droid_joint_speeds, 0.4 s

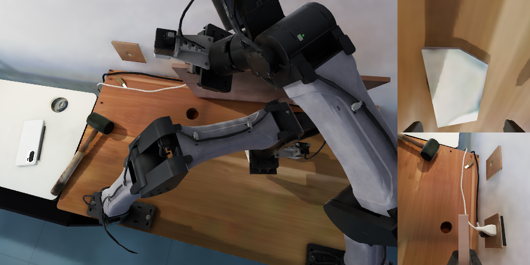R joints 48 124 148 -71 -19 -45, 312 123 311, 18 69 -70, 95 6 30, 9. L joints -58 131 109 -72 1 19, 228 -50 32, -4 6 -100, -97 -22 3, 75. Camera 54 7 712, 30 17 -94, 22 -97 -11

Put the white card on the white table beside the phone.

[0.00, 0.00, 0.00, 0.00, 0.00, 0.00, 0.94, 0.00, 0.01, 0.01, -0.01, -0.01, 0.00, 0.19]
